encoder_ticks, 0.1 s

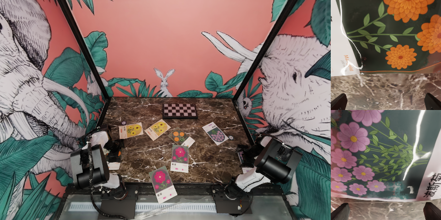R joints -40 92 47 -52 -10 53, 187 -421 22, 2 21 -98, -100 6 0, 89. L joints 18 84 45 -55 12 -71, 206 336 43, 0 -23 -97, 100 0 0, 94. Camera -124 61 883, 64 0 -77, 0 -100 1
1595,3099,2587,1456,1938,2650,89,2255,3007,2565,1424,2183,1241,94

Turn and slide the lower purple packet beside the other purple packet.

1669,3075,2654,1413,1961,2690,74,2255,3007,2565,1424,2183,1241,94
